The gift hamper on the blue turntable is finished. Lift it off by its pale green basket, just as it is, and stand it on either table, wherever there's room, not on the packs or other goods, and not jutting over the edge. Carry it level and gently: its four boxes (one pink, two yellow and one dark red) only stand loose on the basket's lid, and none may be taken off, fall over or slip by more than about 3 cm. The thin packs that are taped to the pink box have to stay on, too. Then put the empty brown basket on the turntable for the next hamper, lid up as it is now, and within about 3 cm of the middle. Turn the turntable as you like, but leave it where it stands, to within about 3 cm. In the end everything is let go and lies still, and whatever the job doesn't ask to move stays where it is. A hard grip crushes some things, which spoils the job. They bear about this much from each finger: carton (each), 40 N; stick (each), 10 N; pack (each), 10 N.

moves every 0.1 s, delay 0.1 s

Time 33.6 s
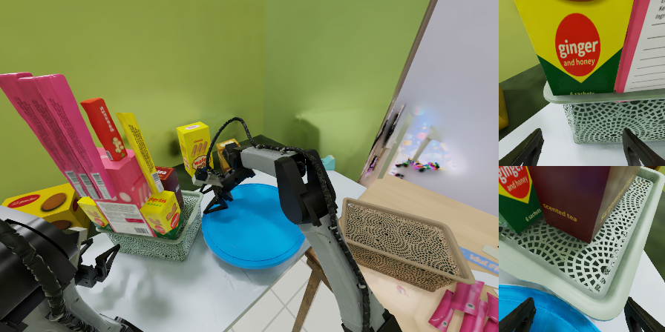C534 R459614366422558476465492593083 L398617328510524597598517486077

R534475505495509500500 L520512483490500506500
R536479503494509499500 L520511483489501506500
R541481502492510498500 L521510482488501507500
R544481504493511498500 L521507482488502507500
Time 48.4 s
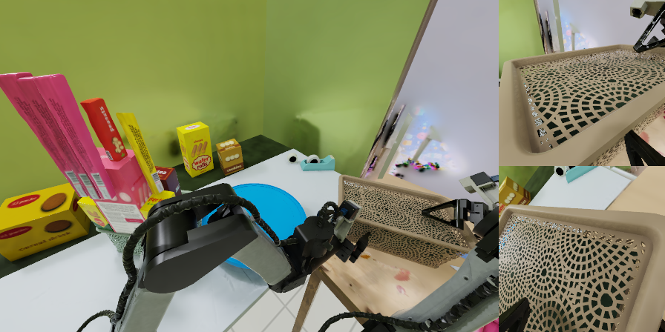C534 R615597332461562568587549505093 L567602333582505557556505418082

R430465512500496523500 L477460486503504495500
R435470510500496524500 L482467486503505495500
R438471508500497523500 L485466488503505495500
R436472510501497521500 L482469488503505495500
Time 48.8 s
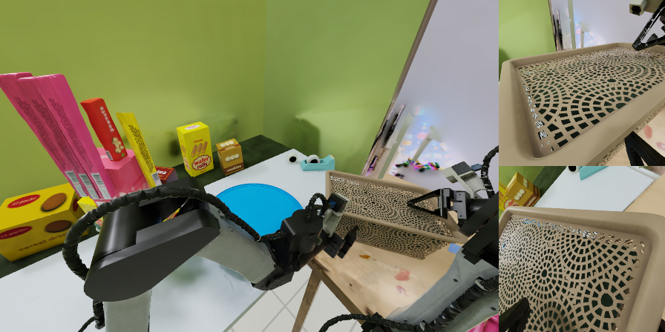C534 R607593336456562565585551509093 L558597334579508561561505421082

R426473512501495520500 L472472487501503496500
R434473511503496518500 L480473488502504495500
R442473510503496517500 L487473489503505494500
R440475509503496518500 L486478489502505495500
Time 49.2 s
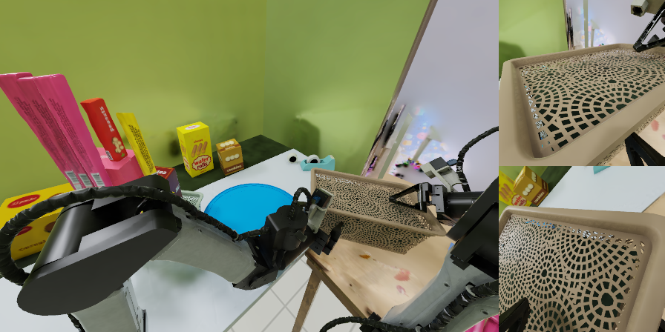C534 R597592339452562562584553512093 L548595334575511565565505424082

R430478512502494519500 L476481490500504496500
R427477512503493517500 L474481490500503496500
R427474511504493516500 L474480491500503496500
R427474510503493516500 L475482490499503496500
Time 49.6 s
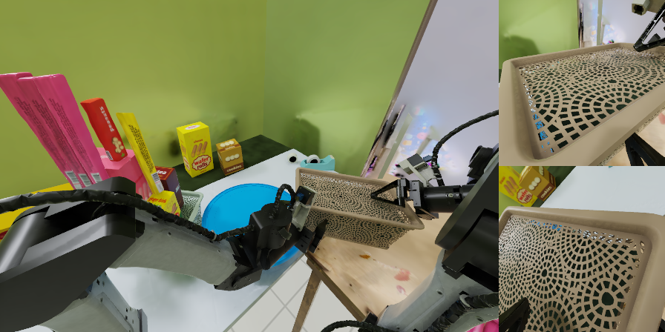C534 R586593343448563558583553517093 L537595335570515569570504428082

R430476508502492517500 L477485490499504497500
R429477508502491516500 L477486491499504497500
R428479506502490516500 L478488491498504497500
R430479504502490515500 L480490490498505497500
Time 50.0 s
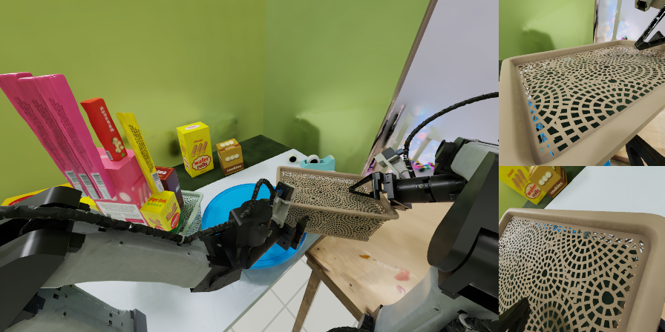C534 R572591349444562555582553522093 L525594337564519574575503434082

R429478503502489514500 L480490490498505497500
R428478501501488514500 L481489490498506497500
R430479500501487513500 L483490490498506497500
R429480499501486513500 L484489490499507496500
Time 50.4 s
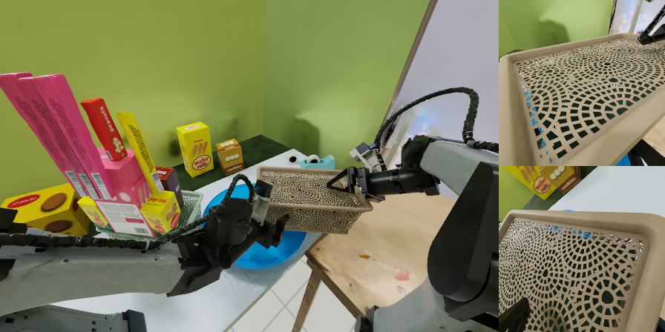C534 R559591354441563551580552529093 L512594338557524578580502441082

R429481497501486513500 L485489491499507496500
R431480496501486513500 L487489491499508496500
R430480497501485513500 L488486492500509495500
R430481498501483513500 L489485493501509495500
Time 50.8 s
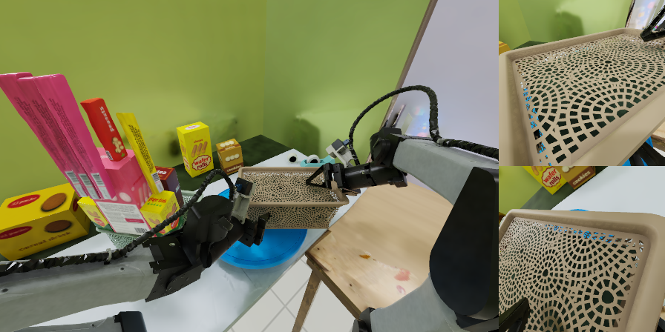C534 R544591359438564546578551535093 L499594339550529582585501448082

R429483499501482513500 L490484493502509494500
R429490497500481514500 L491483495504508494500
R428494494500481514500 L492481497507508492500
R438491490500483514500 L501478497508510492500
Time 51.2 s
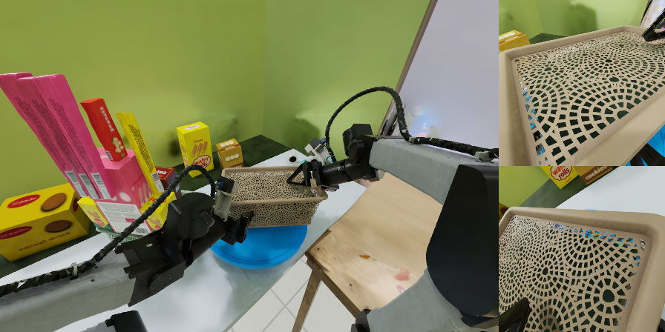C534 R531593363435564540576550542093 L488596340543533584589500454082

R446495485500484515500 L508477498511511491500
R452502481498484515500 L513477499513511490500
R456506478497484515500 L517482498513512490500
R458505477497484514500 L519482499513512490500
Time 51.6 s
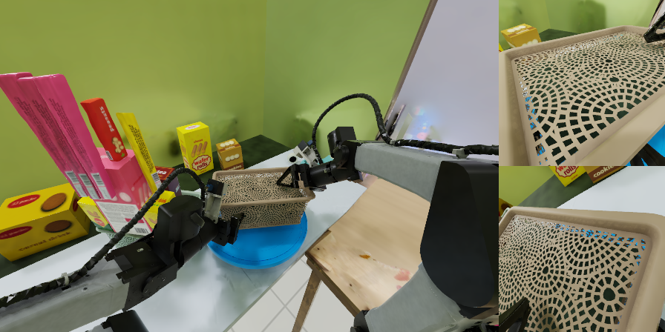C534 R527597364434564539574550544093 L484599341541534585590500456082

R461501477498485514500 L522478499514512490500
R462497476498486515500 L522476499514512490500
R463502473495486514500 L522484496510512492500
R465507469491487514500 L521494493506513494500
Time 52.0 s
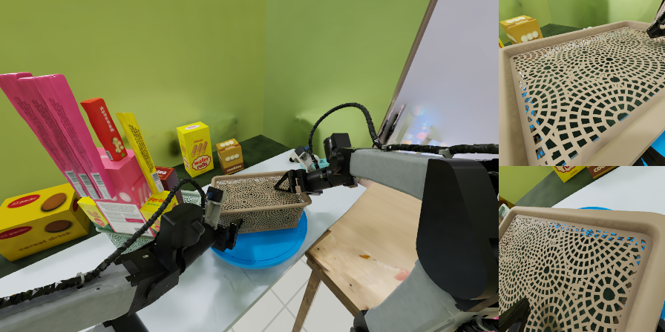C534 R525601365433563539574549546093 L483606341540535585590500457082

R471504473491490511500 L518495493503511496500
R477502477491492508500 L515496493500510498500
R487501484494495505500 L510499493499507500500
R497500492496498501500 L505502492498505502500
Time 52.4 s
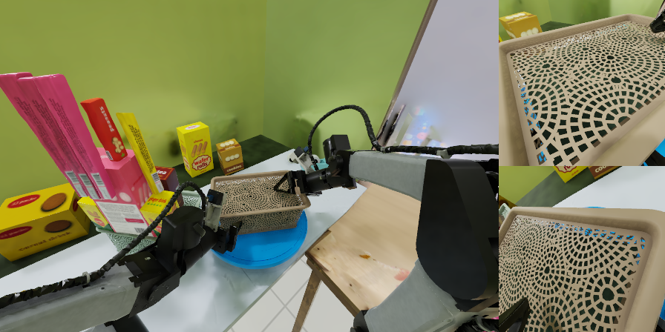C534 R525601365433563539573549547093 L483607341540536585591500458082

R505499493497498500500 L496507487496502503500
R513495497499498499500 L488512482494499504500
R521486506502500500500 L484519473489495504500
R527480512504501500500 L482529466484492505500
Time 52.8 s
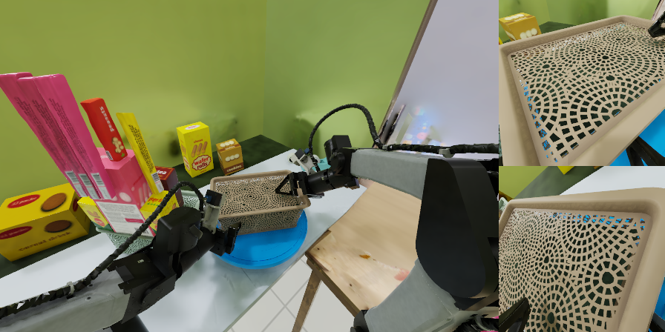C534 R529601363434566536574550544093 L482604337541536584590499457081

R524476507507503501500 L480531461481491507500
R520474500510503500500 L475528460482490509500
R518472493512504500500 L472518462485490509500
R518466490515505499500 L472511466488490508500
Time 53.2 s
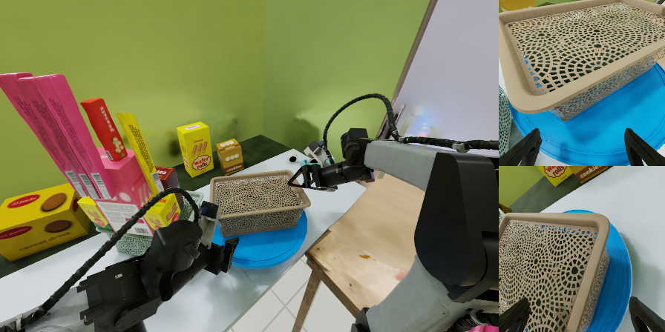C534 R537596366437565542577548542093 L480607326539545580591495459081

R512472491513504500500 L473512477491491508500
R509478492512503500500 L475513483493492508500
R508483494511502500500 L478511486495494507500
R509484494510503499500 L483506487497496505500
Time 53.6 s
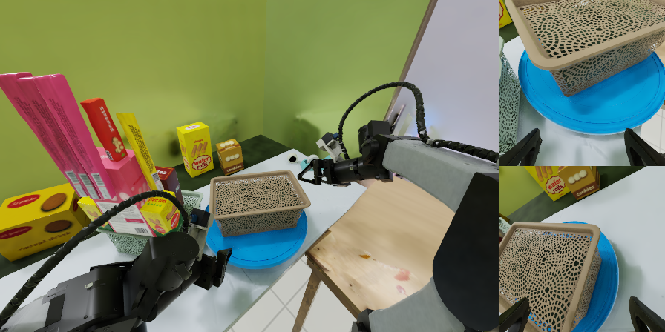C534 R543588363441561553581542542093 L476607317535552578593494463081

R507482496511502499500 L486503489498497504500
R504484497510501499500 L487504494498497504500
R506484497511502499500 L492500493499499502500
R508483495511503499500 L497494491500502500500
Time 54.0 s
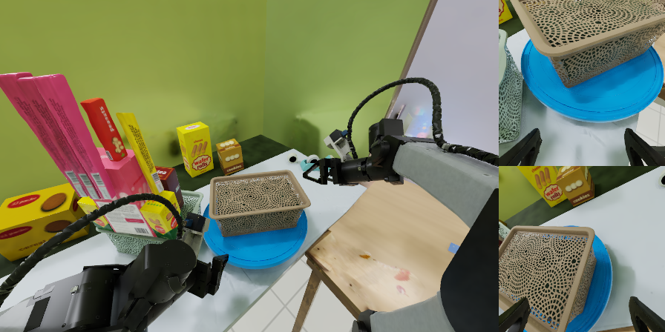C534 R546585361444559558583539541093 L475606315535553577593494463081

R506484496510502499500 L498495492
R501486498509500499500 L495499496
R498491501507499500500 L492505500500498503500
R498494501506499500500 L493506500500498504500
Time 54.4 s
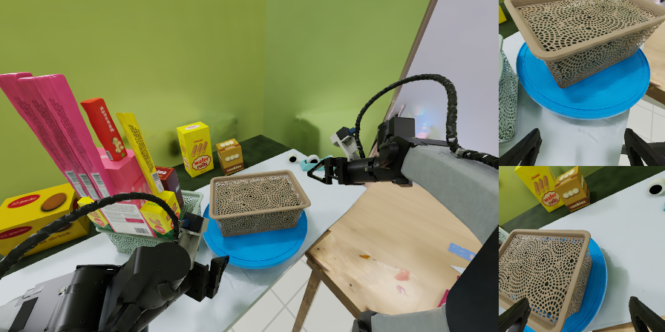C534 R549582360446557562584536540093 L476603312539551576591491459081

R498494501505499500500 L494505501500498503500
R497494501505499500500 L494505501500498503500
R498494501505499500500 L495505501500499503500
R498495501504499500500 L496504500
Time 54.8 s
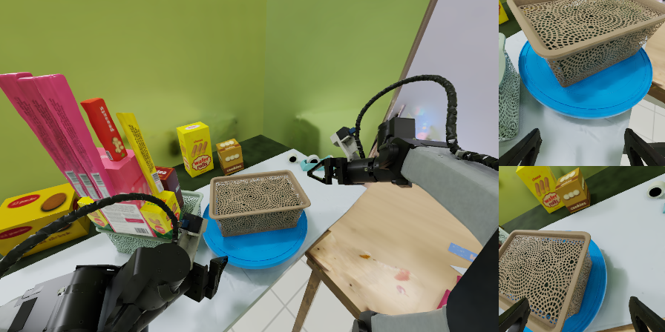C534 R548582360446556563584534541093 L475603312538552577591492460081

R499497500 L497503500
R499499500 L498503500
L499503500
L500502500
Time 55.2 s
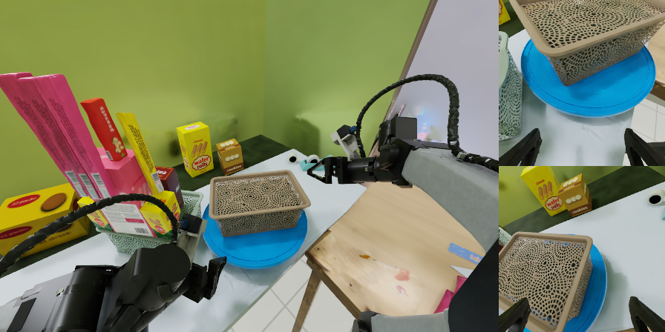C534 R548580360446554565584533543093 L475604312537552577592493460081

L500503500
L500503500
L500502500
hold
hold
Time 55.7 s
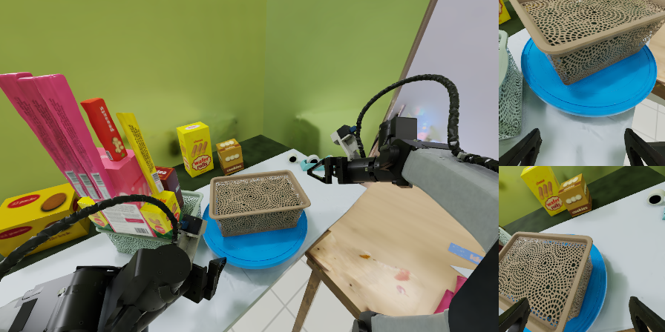C534 R548580360446554565584533543093 L474604312537552577592493460081

hold
hold
hold
hold
hold
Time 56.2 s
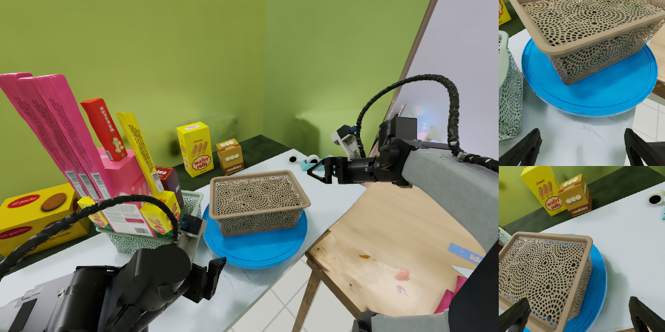C534 R548580360446554565584533543093 L474604312537552577592494460081

hold
hold
hold
hold
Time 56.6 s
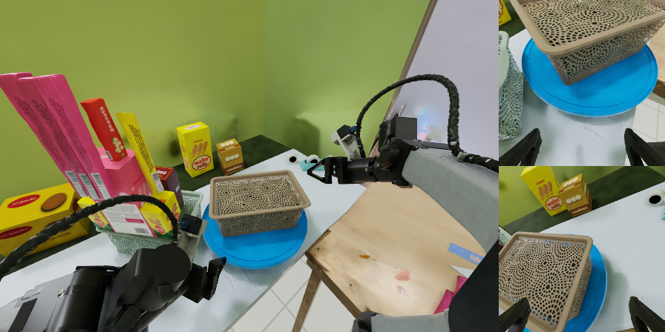C534 R548580360446554565584533543093 L474604312537552577592494460081

hold
hold
hold
hold
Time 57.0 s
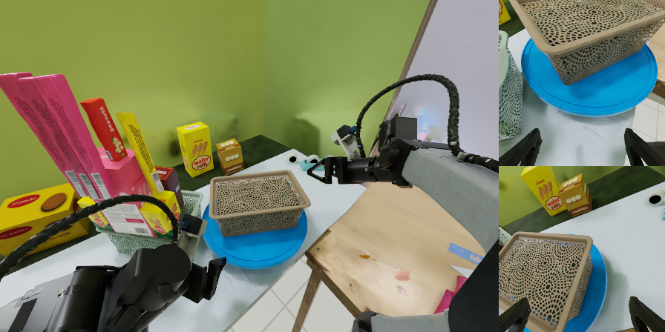C534 R548580360446554565584533543093 L474604312537553577592494460081

done
